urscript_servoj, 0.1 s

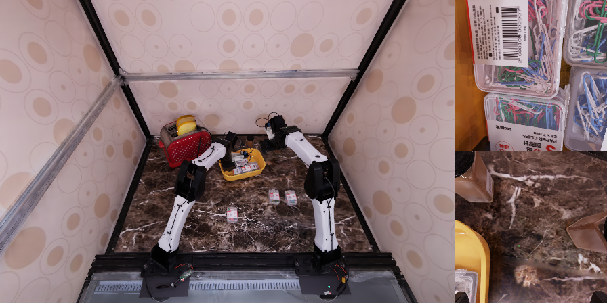R joints 16 129 118 -51 3 -2, 534 -170 121, 47 7 -88, 26 -96 6, 88. L joints -28 143 125 -56 -1 50, 488 56 26, 26 -11 -96, -94 -24 -23, 61. Camera -140 57 880, 65 0 -76, 0 -100 -1
servoj([0.2718, 2.2521, 2.0676, -0.8906, 0.0543, -0.0327]) # right
rq_move(17) # right
servoj([-0.4920, 2.4961, 2.1831, -0.9780, -0.0210, 0.8668]) # left
rq_move(91) # left

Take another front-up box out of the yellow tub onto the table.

rq_move(15) # right
servoj([-0.4842, 2.4668, 2.1349, -0.9387, -0.0094, 0.8827]) # left
